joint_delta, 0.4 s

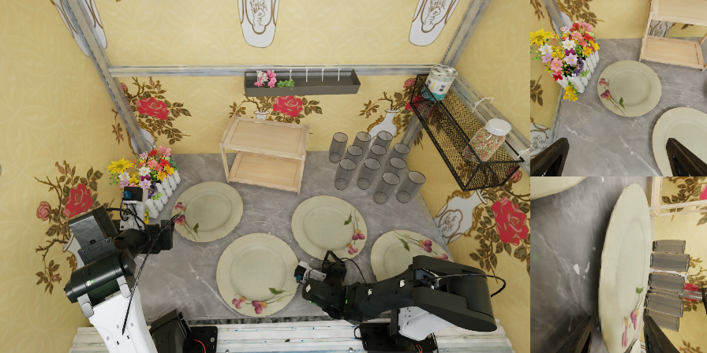R joints 71 87 18 9 62 -27, 216 -142 39, 91 -8 -41, 40 -13 91, 46. L joints 29 46 73 -70 25 20, 203 336 320, 79 -3 -61, -4 -100 1, 89. Camera -125 61 887, 64 0 -77, -2 -100 -1

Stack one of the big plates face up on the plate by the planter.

R448536489634449402499 L500500500500500500501
